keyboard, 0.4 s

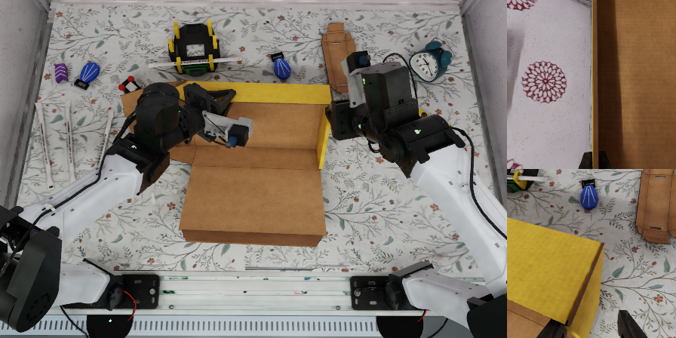R 175 682 348, -26 77 58, 96 14 25, 42. L -39 681 378, 69 32 65, 1 89 -45, 3. Camera 867, 1 95 31, 100 -1 0

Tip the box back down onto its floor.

R> a21 f19 w15 k15 e5 l4 x2 L> d2 f16 w18 k13 x3
